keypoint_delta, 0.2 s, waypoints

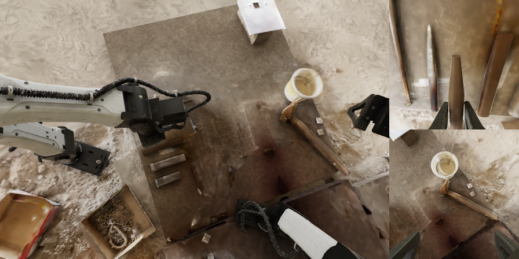R 432 397 136, 15 89 44, 95 0 -32, 93. L -58 653 157, 6 100 6, 39 3 -92, 20. Camera 701, 11 96 25, 99 -11 0

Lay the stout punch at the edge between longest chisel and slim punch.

R500500500495499502504500499 L512533500471500512489501476
